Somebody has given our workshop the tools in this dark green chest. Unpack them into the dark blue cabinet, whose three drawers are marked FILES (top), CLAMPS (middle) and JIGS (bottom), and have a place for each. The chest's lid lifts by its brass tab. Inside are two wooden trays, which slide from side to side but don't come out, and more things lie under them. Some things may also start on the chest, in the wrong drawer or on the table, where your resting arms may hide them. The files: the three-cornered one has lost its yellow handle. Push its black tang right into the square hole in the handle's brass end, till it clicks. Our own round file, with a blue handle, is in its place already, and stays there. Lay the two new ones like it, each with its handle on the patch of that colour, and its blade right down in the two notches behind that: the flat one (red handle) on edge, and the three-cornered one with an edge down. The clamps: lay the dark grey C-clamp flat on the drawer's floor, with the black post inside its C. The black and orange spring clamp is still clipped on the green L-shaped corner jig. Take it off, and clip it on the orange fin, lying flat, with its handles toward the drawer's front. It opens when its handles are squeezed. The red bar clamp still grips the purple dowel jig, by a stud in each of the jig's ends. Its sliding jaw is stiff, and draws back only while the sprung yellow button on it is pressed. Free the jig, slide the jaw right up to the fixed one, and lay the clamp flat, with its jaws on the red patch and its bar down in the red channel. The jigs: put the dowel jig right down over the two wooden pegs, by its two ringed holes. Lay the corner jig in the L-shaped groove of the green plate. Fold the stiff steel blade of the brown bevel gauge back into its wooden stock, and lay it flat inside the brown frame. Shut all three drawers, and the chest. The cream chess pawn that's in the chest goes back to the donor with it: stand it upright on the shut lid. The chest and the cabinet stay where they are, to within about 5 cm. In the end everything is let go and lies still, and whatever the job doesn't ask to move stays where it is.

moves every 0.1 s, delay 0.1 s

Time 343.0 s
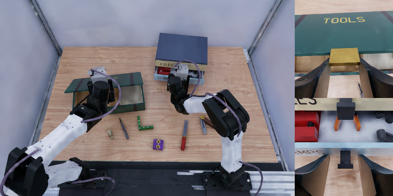C559 R537730417515533593599499485049 L449701382489542590599501512044

R504497525 L502546484500498500500
R504497522 L501544487
R503497521 L501542491500498500500
R503498518 L501532496
R503498517 L501525499503498499500
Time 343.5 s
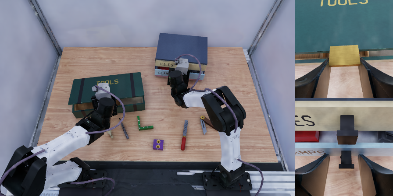C559 R537730424515533593599499485049 L450717375489543590599502511044

R503498513 L501515501504497499500
R503498512 L501510503505497498500
R503498511 L500507503505497498500
R503498511 L499507504504497498500
R503498510 L500505504504497498500
